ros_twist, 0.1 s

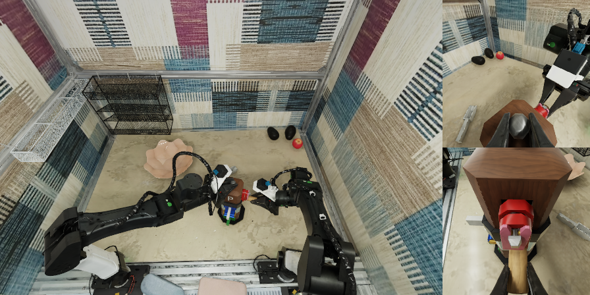R 219 -200 156, 23 83 -50, 97 -26 0, 19. L 238 -113 251, 48 -84 -26, -87 -50 0, 20. Camera -132 -73 893, 64 -1 -77, -3 -100 -1

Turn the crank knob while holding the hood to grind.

right_twist: {linear: {x: -0.054, y: 0.015, z: 0.010}, angular: {x: 0.00, y: 0.00, z: 0.00}}
right_gripper: {position: 0.012}
left_twist: {linear: {x: 0.000, y: 0.000, z: 0.005}, angular: {x: 0.00, y: 0.00, z: 0.00}}
left_gripper: {position: 0.007}
